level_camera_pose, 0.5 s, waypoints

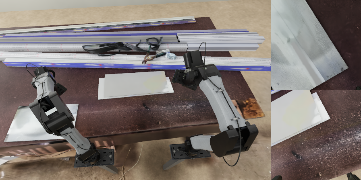R 233 653 464, -4 88 47, 93 20 -29, 76. L -492 784 442, -32 94 11, 51 8 85, 92. Camera 970, -1 84 53, 100 1 0
R558663366496588547593520471076 L377696360468594511551508585092

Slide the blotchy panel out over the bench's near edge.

R573654363496588548600504499076 L361708363463593496522513597092
